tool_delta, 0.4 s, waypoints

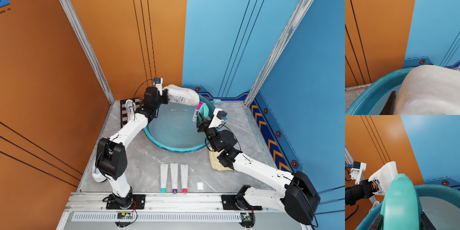R 147 549 463, -30 -17 94, 86 38 35, 44. L -49 561 651, 33 20 92, 94 -13 -31, 15. Camera 882, 0 77 64, 100 0 0

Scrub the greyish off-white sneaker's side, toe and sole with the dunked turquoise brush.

R500502500498501501490 L496499503500500500485
